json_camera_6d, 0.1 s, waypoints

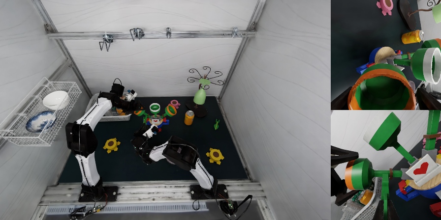R -134 98 869, 2 -76 65, 63 52 58, 3. L -171 1 886, 68 28 68, 73 -20 -65, 87. Camera 882, 0 -65 -76
{"right": {"position": [-0.134, 0.098, 0.869], "rotation": [0.780, -0.397, -0.484, 0.625, 0.521, 0.581], "gripper": 0.003}, "left": {"position": [-0.171, 0.001, 0.886], "rotation": [0.045, -0.940, 0.337, 0.729, -0.199, -0.654], "gripper": 0.087}}

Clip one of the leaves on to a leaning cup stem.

{"right": {"position": [-0.134, 0.098, 0.869], "rotation": [0.781, -0.397, -0.483, 0.624, 0.521, 0.582], "gripper": 0.000}, "left": {"position": [-0.171, 0.002, 0.893], "rotation": [0.042, -0.940, 0.340, 0.739, -0.199, -0.643], "gripper": 0.089}}
